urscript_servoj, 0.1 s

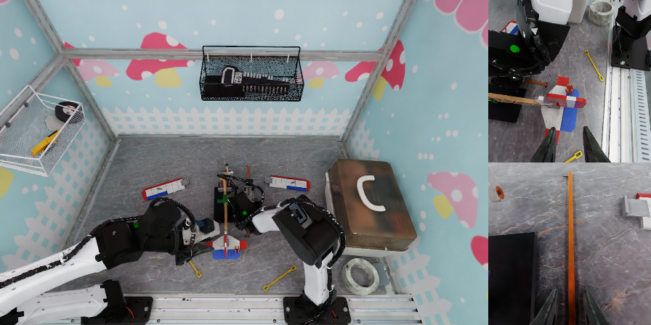R joints 40 109 48 12 29 30, 378 -97 15, 75 -1 -66, -2 -100 -1, 26. L joints -58 59 49 -32 15 13, 133 18 204, 17 -74 -65, -98 -22 0, 27. Camera -117 -75 883, 63 -1 -78, 0 -100 1
servoj([0.6954, 1.9067, 0.8426, 0.2122, 0.5088, 0.5288]) # right
rq_move(188) # right
servoj([-1.0094, 1.0299, 0.8630, -0.5618, 0.2535, 0.2302]) # left
rq_move(185) # left

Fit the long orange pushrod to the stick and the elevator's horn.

rq_move(198) # right
